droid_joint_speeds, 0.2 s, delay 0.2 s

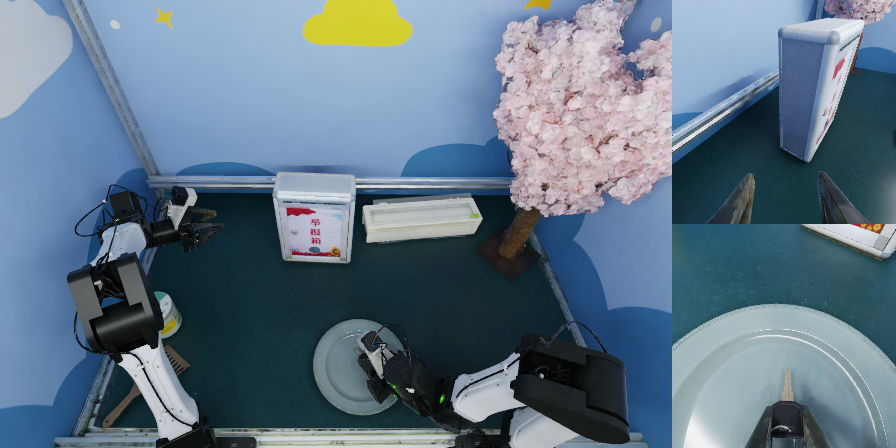R joints 66 91 16 38 20 13, 189 -28 33, 62 54 -57, 66 -75 1, 20. L joints 25 117 89 -32 76 59, 469 337 204, 50 -84 -21, -86 -51 0, 46. Camera -125 56 895, 64 -2 -76, -1 -100 1

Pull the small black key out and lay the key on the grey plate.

[0.03, -0.01, 0.00, -0.01, 0.04, 0.03, 1.00, 0.00, 0.00, 0.00, 0.00, 0.00, 0.00, 0.50]
